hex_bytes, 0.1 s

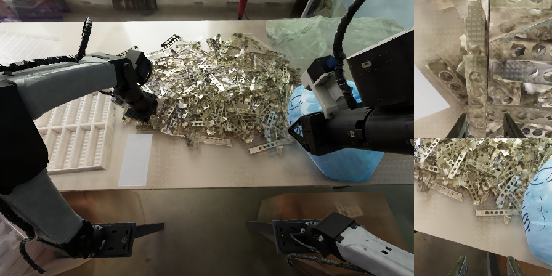R 198 307 166, -14 87 47, 96 0 28, 40. L -202 524 326, 6 100 7, 36 -9 93, 37. Camera 568, 0 91 42, 100 0 0

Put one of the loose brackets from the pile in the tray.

80080080080080080090C80380180A80B7FF7FF96A
